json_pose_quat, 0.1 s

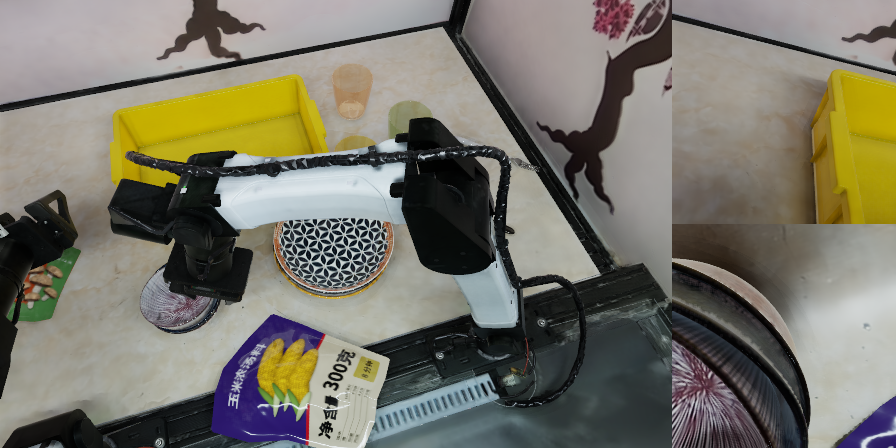R 163 96 98, -5 22 -97, -39 -90 -19, 45. L 311 296 194, 94 -9 -34, 0 -97 26, 76. Camera -112 -12 711, 48 -15 -87, -29 -96 0
{"right": {"position": [0.163, 0.096, 0.098], "rotation": [0.106, -0.974, 0.194, 0.047], "gripper": 0.045}, "left": {"position": [0.311, 0.296, 0.194], "rotation": [0.108, 0.815, 0.075, 0.564], "gripper": 0.076}}

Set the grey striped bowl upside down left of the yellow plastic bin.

{"right": {"position": [0.164, 0.094, 0.090], "rotation": [0.094, -0.973, 0.199, 0.062], "gripper": 0.046}, "left": {"position": [0.312, 0.297, 0.197], "rotation": [0.105, 0.812, 0.074, 0.569]}}
